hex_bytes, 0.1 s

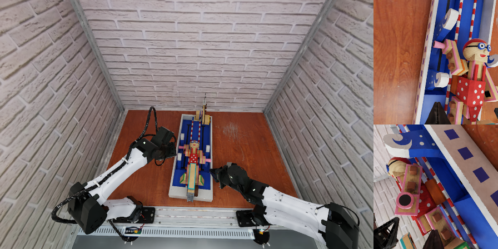R 136 770 311, -61 52 60, 19 83 -52, 0. L -75 702 384, 28 86 43, 94 -34 7, 0. Camera 890, 1 78 63, 100 -1 0

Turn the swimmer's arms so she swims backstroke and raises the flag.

7FD7F48658157FA805FFF800800800800800800FFF
